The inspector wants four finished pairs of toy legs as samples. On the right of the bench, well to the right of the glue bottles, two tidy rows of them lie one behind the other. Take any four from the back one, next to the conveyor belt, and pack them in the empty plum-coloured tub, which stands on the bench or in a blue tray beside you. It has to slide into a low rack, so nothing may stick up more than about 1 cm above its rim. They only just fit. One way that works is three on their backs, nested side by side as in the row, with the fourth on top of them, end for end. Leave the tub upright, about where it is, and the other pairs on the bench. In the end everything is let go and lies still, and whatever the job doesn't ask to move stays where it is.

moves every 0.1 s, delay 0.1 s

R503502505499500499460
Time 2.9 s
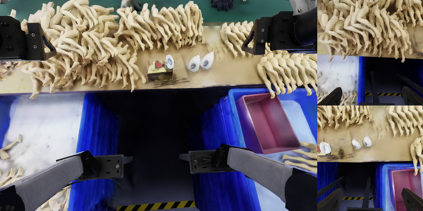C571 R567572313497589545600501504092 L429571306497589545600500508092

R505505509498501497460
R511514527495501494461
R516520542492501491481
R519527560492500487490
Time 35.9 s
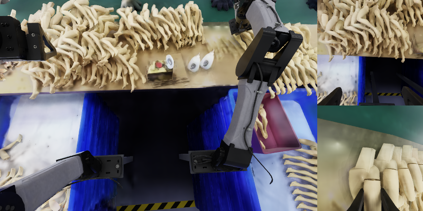C571 R607635395547579541585448503022 L429571306496589545600500508092

R498503499498499500489
R498503499499499500489
R498503499499499500489
R497492496
R496482494
R494474489
R491466485499499501490
R488453471496498502490
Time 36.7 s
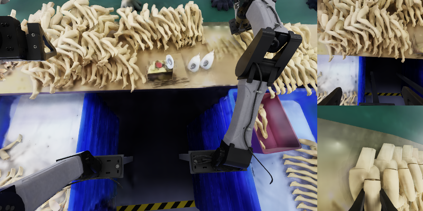C571 R607635394546579540586448503020 L429571306496589545600500508092

R484440461495497503490
R485430446495495506490
R488422437496493507490
R496427428497492509490
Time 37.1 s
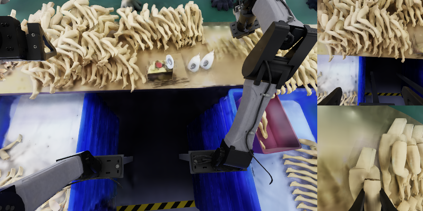C571 R602630380539588529589456513020 L429571306496589545600500508092

R503436424498492510490
R511453419498494511490
R512466418498494512490
R510476419500495512490
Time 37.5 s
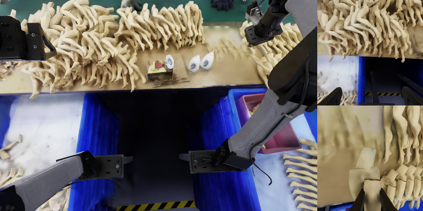C571 R603618354526594522593470519020 L429571306496589545600500508092

R509480421503496512490
R511484422506498510490
R513487425508500509490
R514494427509503506490
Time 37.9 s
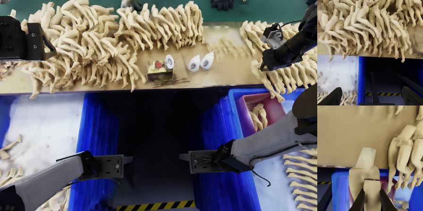C571 R608619325511598515598486516020 L429571306496589545600500508092

R516499429509504503490
R514505436508505501490
R514508444507506499490
R510504465507504497490
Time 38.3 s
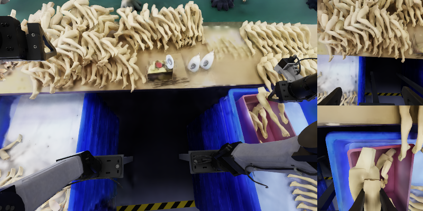C571 R612625296501599513600498503020 L429571306496589545600500508092

R507500480506502496490
R507491497507499493490
R506487505507498493490
R506485508507497492490
